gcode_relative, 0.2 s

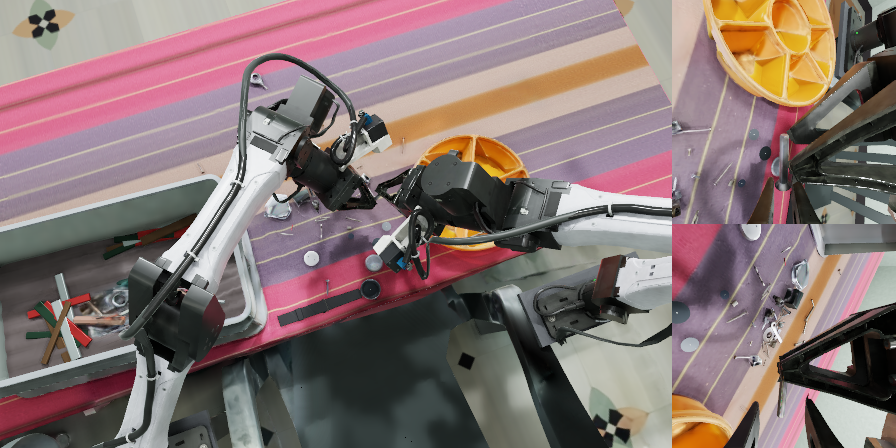R 266 -105 124, 54 48 -69, 51 46 72, 30. L 272 -69 112, -44 -59 -68, -77 -14 62, 11. Camera 56 60 908, 24 -9 -97, -34 -94 0

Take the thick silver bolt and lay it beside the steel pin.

T1 G91 G1 X1.9 Y3.1 Z-3.4 A0.0 B0.0 C0.0 S29.8
T2 G91 G1 X0.0 Y0.0 Z0.0 A0.0 B0.0 C0.0 S0.0
